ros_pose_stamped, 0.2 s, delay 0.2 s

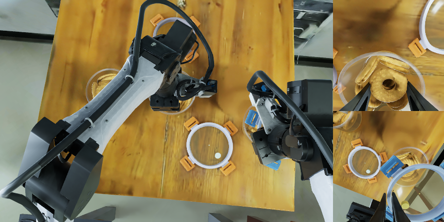R 260 -202 143, 20 9 -98, 41 -91 0, 8. L 366 1 53, 0 -17 -99, -100 -2 0, 58. Camera 155 2 782, 23 1 -97, 7 -100 1
right_pose: {position: {x: 0.2599, y: -0.2020, z: 0.1427}, orientation: {x: -0.972, y: -0.211, z: -0.106, w: 0.022}}
right_gripper: {position: 0.0082}
left_pose: {position: {x: 0.3657, y: 0.0013, z: 0.0527}, orientation: {x: 0.711, y: -0.698, z: 0.058, w: 0.060}}
left_gripper: {position: 0.0581}

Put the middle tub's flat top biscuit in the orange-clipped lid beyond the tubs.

right_pose: {position: {x: 0.2600, y: -0.2020, z: 0.1426}, orientation: {x: -0.972, y: -0.210, z: -0.107, w: 0.021}}
right_gripper: {position: 0.0000}
left_pose: {position: {x: 0.3667, y: 0.0012, z: 0.0538}, orientation: {x: 0.711, y: -0.698, z: 0.058, w: 0.060}}
left_gripper: {position: 0.0624}
